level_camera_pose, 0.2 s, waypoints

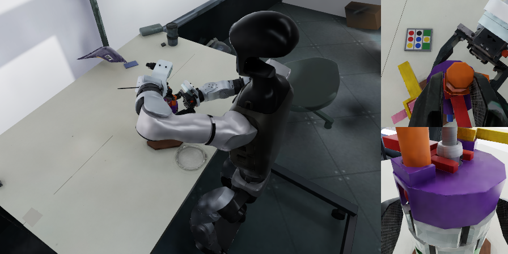R -73 673 639, -88 9 -47, -47 1 88, 71. L -76 580 636, 22 72 66, 94 3 -34, 19. Camera 825, 0 77 64, 100 0 0
R482668410412509453453501588071 L481645409522572566594503466019

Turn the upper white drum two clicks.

R482668409408509462462500593064 L481645409522572566594503466007
